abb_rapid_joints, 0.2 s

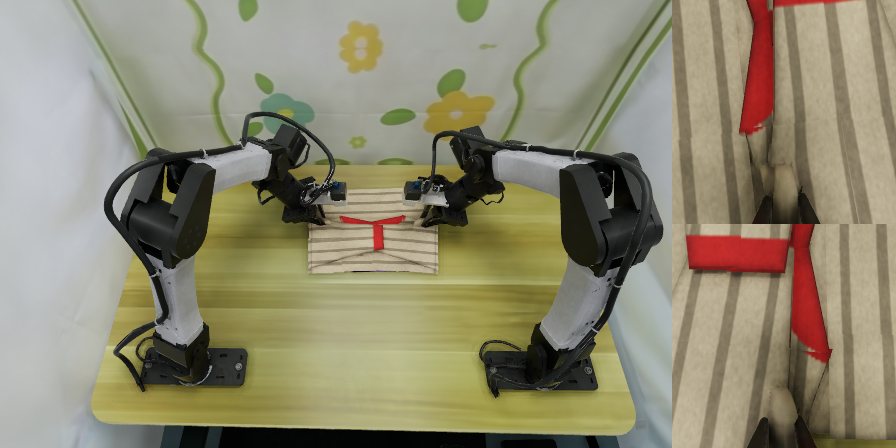R joints 17 108 67 -41 -30 -72, 317 -142 35, -2 52 -86, 100 4 -1, 12. L joints -24 113 74 -41 30 69, 321 96 34, -7 -51 -85, -99 10 2, 12. Camera -165 33 837, 51 3 -86, 2 -100 -2
T_ROB_R: MoveAbsJ [17.5,108.2,67.0,-40.6,-29.6,-71.9], vmax, fine, tool0;
T_ROB_R: g_MoveTo 12.0;
T_ROB_L: MoveAbsJ [-24.0,113.3,73.8,-41.3,30.3,69.0], vmax, fine, tool0;
T_ROB_L: g_MoveTo 12.1;

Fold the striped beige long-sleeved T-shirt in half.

T_ROB_R: MoveAbsJ [17.6,108.4,67.1,-41.0,-29.6,-71.9], vmax, fine, tool0;
T_ROB_R: g_MoveTo 0.0;
T_ROB_L: g_MoveTo 26.0;
